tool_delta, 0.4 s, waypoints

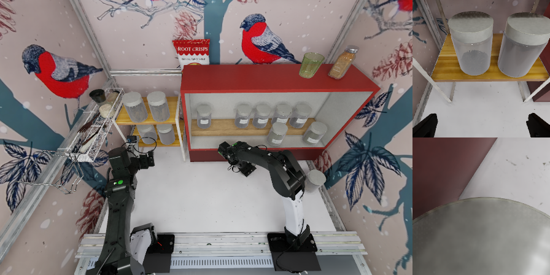R 227 815 486, 53 79 30, 51 -1 -86, 81. L -291 626 443, -1 44 90, 100 0 1, 92. Camera 883, 0 76 65, 100 0 0

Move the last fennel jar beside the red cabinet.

R516503477499500499494 L500500500500500500500
